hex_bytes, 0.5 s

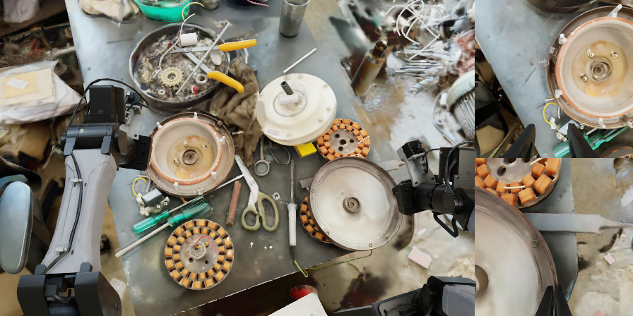R 367 871 287, -23 89 40, 95 12 27, 4. L -218 782 343, 1 94 34, 99 4 -15, 35. Camera 924, 0 92 39, 100 0 0

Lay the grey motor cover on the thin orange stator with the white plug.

8037FE8077FE7FF80CFFF87781B9017DD7DE858ACF
